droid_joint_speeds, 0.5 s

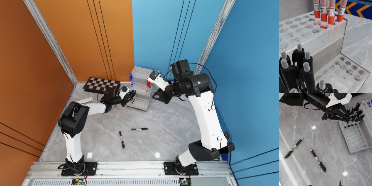R joints 19 87 125 -91 -24 -28, 264 -138 397, 36 56 -74, 83 -56 -3, 27. L joints -23 114 67 30 38 11, 454 7 141, 45 -84 -29, -88 -48 2, 15. Camera -126 -55 878, 65 0 -76, 0 -100 0

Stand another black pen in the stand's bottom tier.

[0.00, 0.00, 0.00, 0.00, 0.00, 0.00, 0.71, 0.00, 0.00, 0.01, -0.05, 0.00, 0.01, 0.68]
